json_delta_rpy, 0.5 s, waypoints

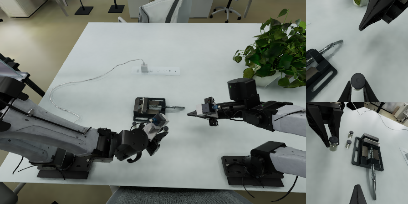R 169 -129 105, 10 88 -47, 94 7 34, 0. L 106 -23 77, 52 -72 -46, -80 -59 1, 20. Camera -83 5 563, 56 3 -83, 3 -100 -1

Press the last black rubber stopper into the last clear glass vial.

{"right": {"position": {"x": 21.6, "y": -28.8, "z": -21.3}, "rotation": {"roll": -7.5, "pitch": -5.4, "yaw": -6.3}}, "left": {"position": {"x": 34.8, "y": 14.9, "z": -22.5}, "rotation": {"roll": 3.0, "pitch": -1.0, "yaw": 25.4}, "grip": 0.08}}
